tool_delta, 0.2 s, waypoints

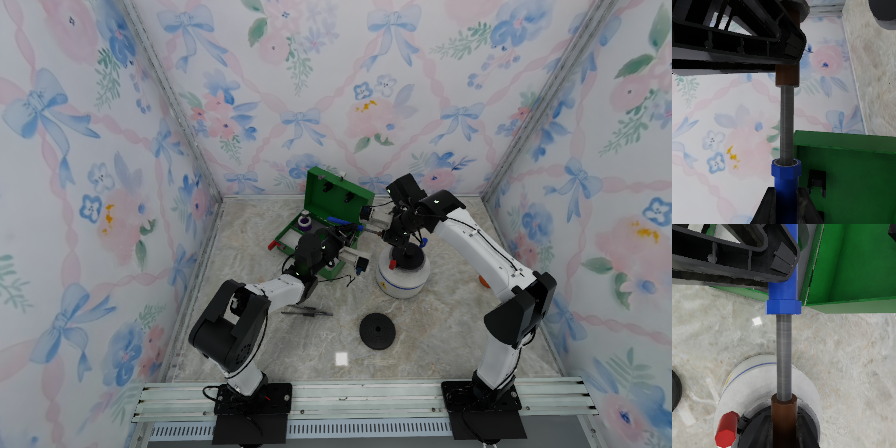R 152 661 475, -26 90 35, 33 -25 91, 15. L 59 662 500, 69 1 72, -3 100 2, 14. Camera 902, 1 79 61, 100 -1 0

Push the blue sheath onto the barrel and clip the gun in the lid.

R509500502499499502495 L508499506499499500495
